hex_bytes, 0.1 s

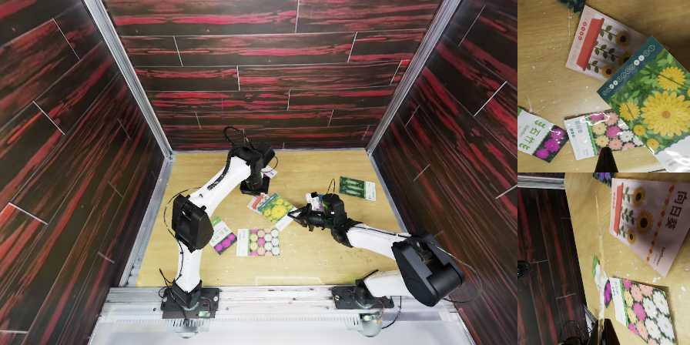R 115 771 401, -83 41 38, 38 91 -16, 4. L -17 709 458, 8 99 11, 98 -6 -16, 0. Camera 892, -1 78 63, 100 2 0

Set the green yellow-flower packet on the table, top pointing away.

7F28588267B87EF82BFFF7DB7EE88583A79C814FFF
